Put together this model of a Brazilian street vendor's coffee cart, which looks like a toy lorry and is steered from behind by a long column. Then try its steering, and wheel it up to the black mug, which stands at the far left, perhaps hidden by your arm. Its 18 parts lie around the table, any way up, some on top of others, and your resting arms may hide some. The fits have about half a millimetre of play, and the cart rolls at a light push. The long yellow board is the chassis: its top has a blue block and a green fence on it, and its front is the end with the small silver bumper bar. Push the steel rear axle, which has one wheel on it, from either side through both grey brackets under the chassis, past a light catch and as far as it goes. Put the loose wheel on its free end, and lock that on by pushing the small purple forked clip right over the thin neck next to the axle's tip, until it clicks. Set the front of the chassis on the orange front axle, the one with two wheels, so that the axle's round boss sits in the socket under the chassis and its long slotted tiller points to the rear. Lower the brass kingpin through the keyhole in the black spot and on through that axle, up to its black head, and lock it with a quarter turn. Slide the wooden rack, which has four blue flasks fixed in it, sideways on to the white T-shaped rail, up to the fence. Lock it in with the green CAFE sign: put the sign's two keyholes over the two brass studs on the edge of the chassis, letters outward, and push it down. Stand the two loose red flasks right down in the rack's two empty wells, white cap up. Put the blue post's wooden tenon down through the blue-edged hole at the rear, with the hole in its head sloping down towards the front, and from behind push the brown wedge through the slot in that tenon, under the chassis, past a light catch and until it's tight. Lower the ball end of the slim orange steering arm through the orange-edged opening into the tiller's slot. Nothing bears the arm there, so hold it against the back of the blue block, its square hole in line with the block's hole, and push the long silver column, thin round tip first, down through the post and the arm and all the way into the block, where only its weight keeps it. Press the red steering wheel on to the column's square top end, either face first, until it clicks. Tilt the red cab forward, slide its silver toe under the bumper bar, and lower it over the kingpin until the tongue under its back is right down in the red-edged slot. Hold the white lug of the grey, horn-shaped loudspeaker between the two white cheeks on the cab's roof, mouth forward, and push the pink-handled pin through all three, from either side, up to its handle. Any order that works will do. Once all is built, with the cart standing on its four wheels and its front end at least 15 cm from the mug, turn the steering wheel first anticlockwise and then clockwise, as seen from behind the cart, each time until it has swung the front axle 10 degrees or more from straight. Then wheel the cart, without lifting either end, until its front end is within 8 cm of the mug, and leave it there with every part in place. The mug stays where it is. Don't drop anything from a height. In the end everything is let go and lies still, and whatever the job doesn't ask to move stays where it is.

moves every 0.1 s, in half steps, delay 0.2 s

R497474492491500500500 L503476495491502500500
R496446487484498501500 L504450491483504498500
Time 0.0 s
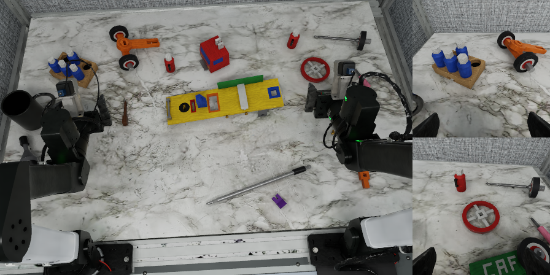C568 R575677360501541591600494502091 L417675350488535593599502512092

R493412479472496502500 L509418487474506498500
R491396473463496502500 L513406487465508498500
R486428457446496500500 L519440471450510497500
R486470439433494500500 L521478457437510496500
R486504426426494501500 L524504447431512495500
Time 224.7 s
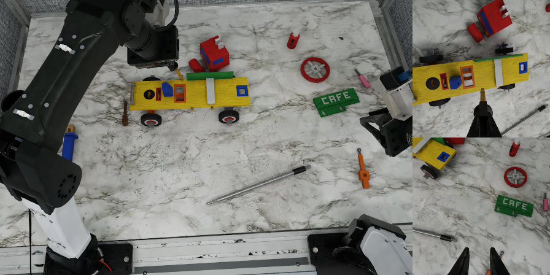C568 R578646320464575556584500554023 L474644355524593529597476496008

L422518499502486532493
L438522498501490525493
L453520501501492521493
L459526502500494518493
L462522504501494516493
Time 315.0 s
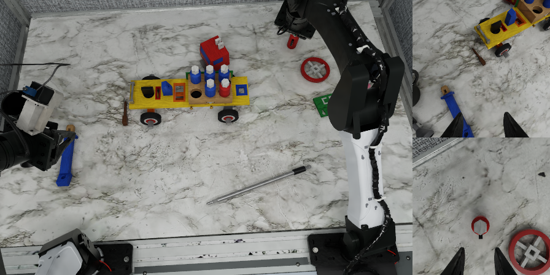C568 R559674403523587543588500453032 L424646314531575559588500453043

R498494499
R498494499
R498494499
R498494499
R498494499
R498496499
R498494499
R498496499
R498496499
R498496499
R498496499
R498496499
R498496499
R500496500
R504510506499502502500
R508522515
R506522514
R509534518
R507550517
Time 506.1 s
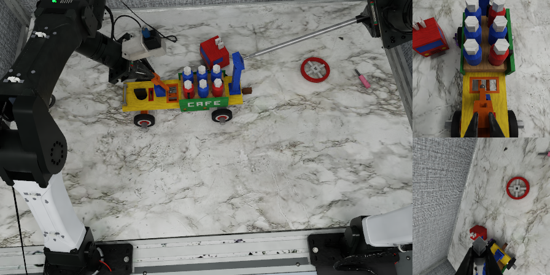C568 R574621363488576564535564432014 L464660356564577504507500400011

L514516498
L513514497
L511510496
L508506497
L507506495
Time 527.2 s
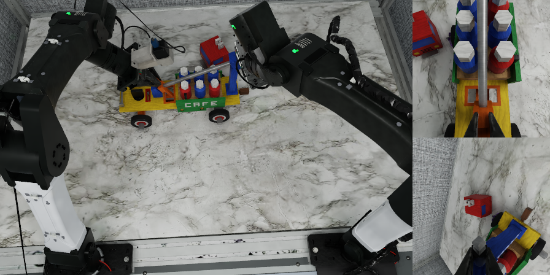C568 R520647360491575566534564432014 L467666355564577504507499400011

R496508494 L504500500
R496508494 L504500500
R496508494 L504500502
R495508493
R495508493
R495508493496498503500
R494508495496496503500
R497504496497498501500
R501498498500500500500
R501498498500500500517
R501498498500500500517
R504496500501500498510
R511492501 L482500500
R509492500 L480500499
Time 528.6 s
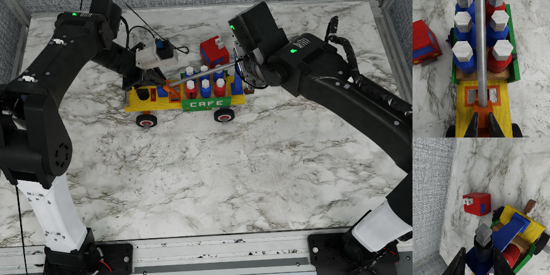C568 R519648360490575565534564431030 L470666355566575503505500400011

R509492500 L483500498
R509474482 L486500497496498503517
R512454466 L486500497496498503517
R519436449 L469482496497498505514
R525416441504498497500 L451468496498496508500
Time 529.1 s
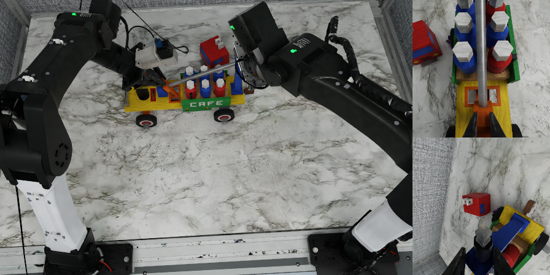C568 R519649358490576564535563431030 L470665356567574503505499400027

R556424450504488488500 L443450494500496509500
R584446461500480478500 L442440487500498509500
R594474469496470471500 L457426479501498507540
R597498475493466465500 L470414474503496508540
R578512474492466467500 L480420472503496508540
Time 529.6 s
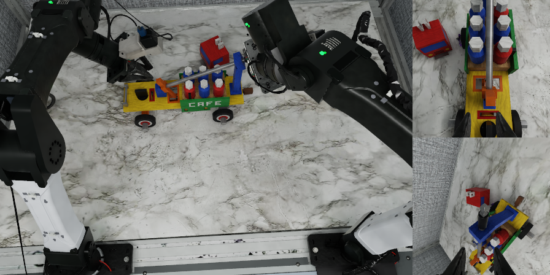C568 R526635351486575564542563435030 L461656357566575506508501400045

R565516472491464469500 L496416487504490509523
R563514471494464472500 L504416502504482511514
R565510472495464473500 L510422512503478513500
R566508470496464476500 L523450529500474513500
R562506470496462476500 L539482544496472513500
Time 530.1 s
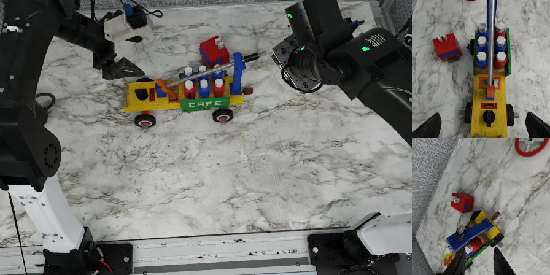C568 R539638348487580558563552443030 L461639358566574515514507401088

R558510469496462476500 L545512558489470513500
R557512466498460477500 L545540571487470512500
R554512464498460477500 L545554576490470511500
R554512464499460479500 L543556575493470510500
R549510464501460480500 L546556574497472510500
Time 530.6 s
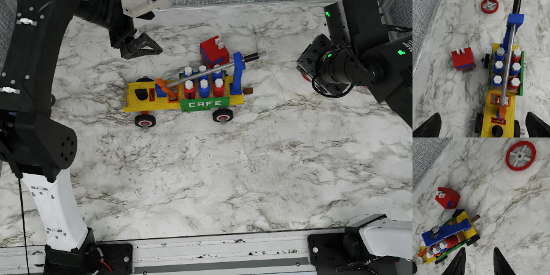C568 R550639345484583554579544457030 L472635367563575521525506403088

R547512463501458480500 L547556577500474509500
R546512462501458480500 L546562574500476509500
R542512461503458481500 L545570571500478509500
R540514460504458482500 L542576568500480509500
R537514458504458484500 L542576563501480507500
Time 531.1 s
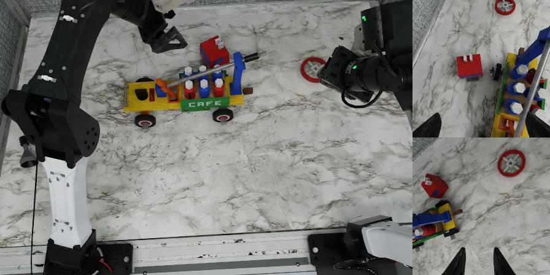C568 R559640341482584552589536473030 L482644376560576523534502406088

R534512459506456483500 L539580562503482508500
R532514458508456484500 L537582556503484508500
R528514458507458486500 L533580554504486509500
R526514457510456485500 L531586551504488509500
R524512456512452486500 L528588547504488511500
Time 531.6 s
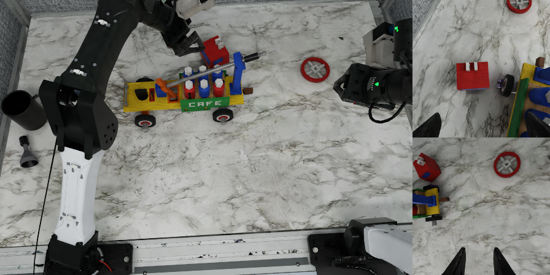C568 R568643334478583550596528497030 L491659384559578524540498408088

R518512460511458487500 L518574540504490509500
R515512461513458488500 L513572536504492511500
R510510462514460489500 L509566531505492512500
R510512462513462491500 L510566529505492512500
R504508470510470494500 L508556524505494512500
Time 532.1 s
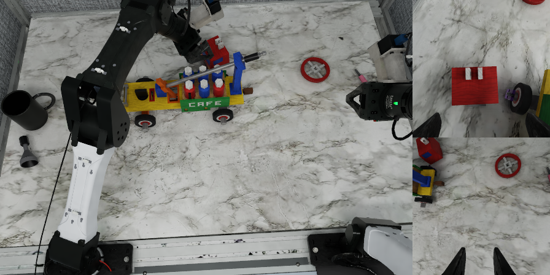C568 R574644329473581551596519520030 L495672388557579523541497409088

R502508470513468493500 L505546518504494511500
R503510468513468491500 L500538513504494511500
R504512466513470491500 L497530514504494509500
R499508470512474495500 L497528514504494509500
R497508474512474495500 L496526512502494510500
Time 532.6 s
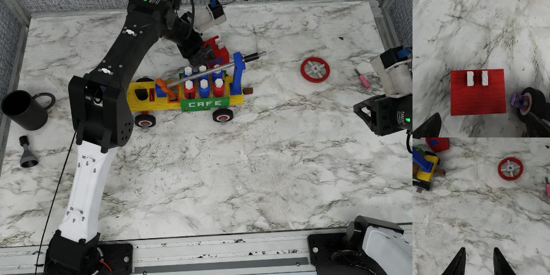C568 R577645325470579554593511536030 L497676390557579524541498409088

R497510474512476495500 L497522510503494508500
R498510472512476495500 L499520506501496507500
R498510472512476495500 L498512504
R496508476511478496500 L499506502
R492508480505484498500
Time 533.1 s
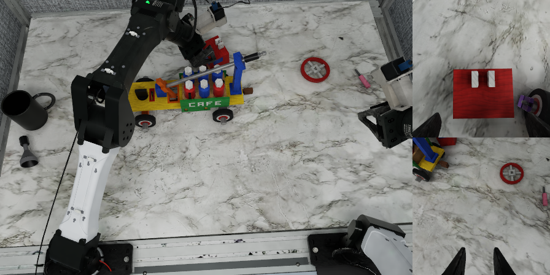C568 R579646322468576556588502548030 L497679391553581526543501410088

R487506485502488501500
R487506487501492503500
R489506486500496504500
R489506486497496505500
R492504489
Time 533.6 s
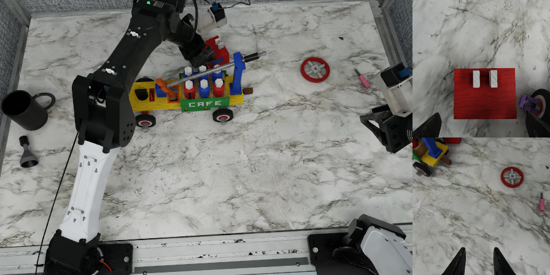C568 R579646321466575557585498553030 L496679391552581527544501410088

R496504494
R499502497
hold
hold
hold
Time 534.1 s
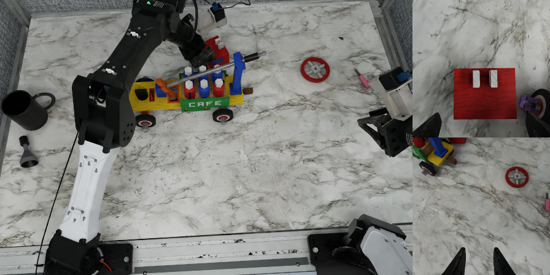C568 R577646320464575556584500554030 L496679391552581526544501410088

hold
L506514501
L510530503
L510532503
L513536502
L513532502
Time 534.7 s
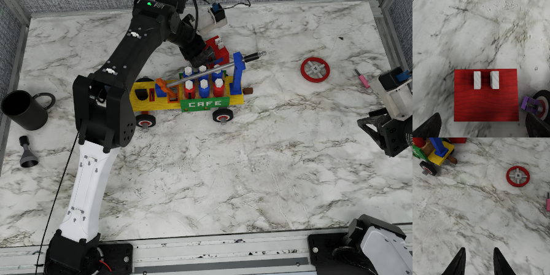C568 R577647320463575555584501554030 L497681392552581526544501410088

L514528503
L513526502
L510518503
L507518504
L505518503
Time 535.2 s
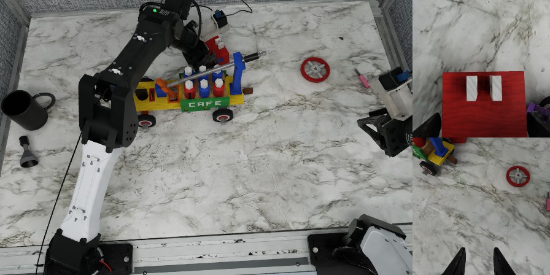C568 R577647320463575555584501554030 L498686392553581526543501410088

L507520504
L508520502
L506518501
L504512500
L503506499
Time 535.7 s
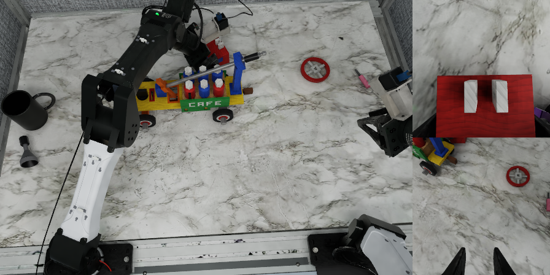C568 R577647320463575555584501554030 L499689392553581526543500410088

L502506501
L501506498
L501504498
L501504498
hold
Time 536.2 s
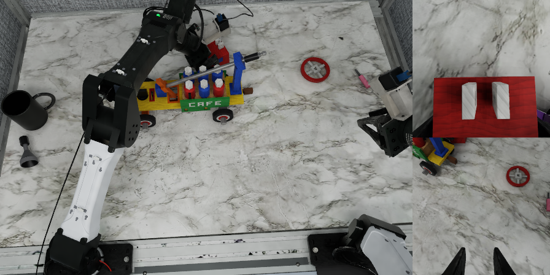C568 R577647320463575555584501554030 L500690392553581526544500410088

L498496504
L498496504
L499496502
L499496502
L499496502
L499496502
L499496502
L499496502
L499496502
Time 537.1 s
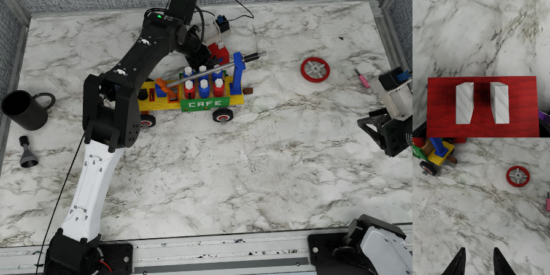C568 R577647320463575555584501554030 L500690392553581526544501410088

L499496502
L499496502
L499496502
L499496502
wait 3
L499502497498500499460
L501502498498500499460
L501500498498500499460
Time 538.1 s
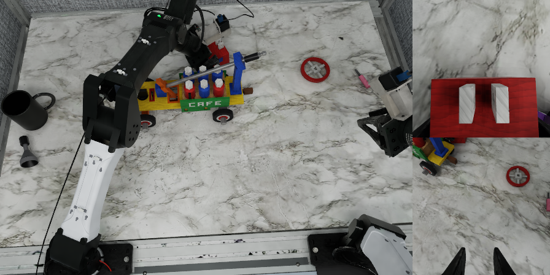C568 R577647320463575555584501554030 L500690392553581526544501410070

L501500498498500499460
L501500498500500500460
hold
hold
hold
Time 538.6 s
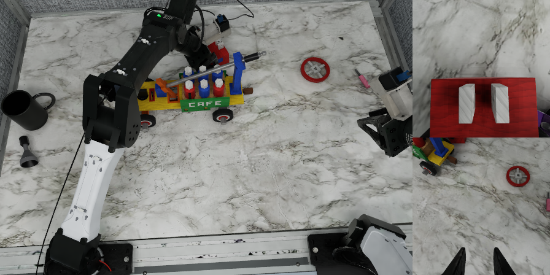C568 R577647320463575555584501554030 L500690392553581526544500410070

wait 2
R491516522495506493500 L493476496
R484530546487510485500 L485450490
R470538565489516481500 L482432487
R472538575493526479500 L480412481
R477532582500534478500 L479394483
R492520561504532484500 L483396494508500497490
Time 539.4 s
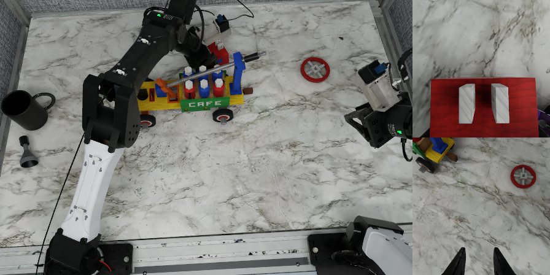C568 R571651327469581550583498555030 L499689390552582523544498410070

R486516560509534487500 L483380498513500493490
R471510559514532489500 L480372495514500494490
R448512564516530490500 L478366491514500494490
R466512550513526493500 L482386491512502495490
R466506546517530497500 L479388485512502495490
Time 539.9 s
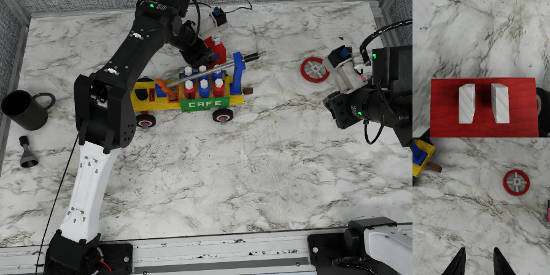C568 R562655337482581555589489545030 L496678389552582525545499411070

R455498545522530500500 L477388479512504495490
R435498546526530502500 L471376472512504495490
R453502537520524501500 L476386477512504495490
R456498534522528504500 L471388472512506495490
R449492531527528509500 L468394466509508496490
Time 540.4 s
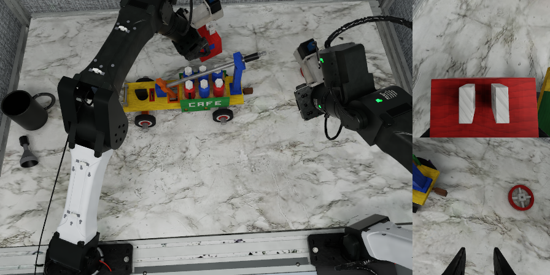C568 R549656344488577563592485536030 L492665386552581528545501411070

R428490529530528511500 L462390459509508496490
R445494524524524510500 L469400464509508496490
R450494520525526512500 L467396459511508496490
R445486517528526516500 L464398451511510496490
R427486513530526520500 L459396444508510497490
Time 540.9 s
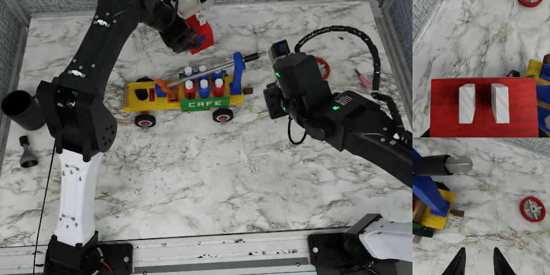C568 R537657347491569572596486525030 L487654382553580528544503410070

R444490510525520517500 L465410454508510497490
R447490516526522520500 L461414449508512497490
R445488522529524523500 L457416443508514497490
R429496521528524525500 L449408432510514498490
R445494515522518520500 L443408422511516496490
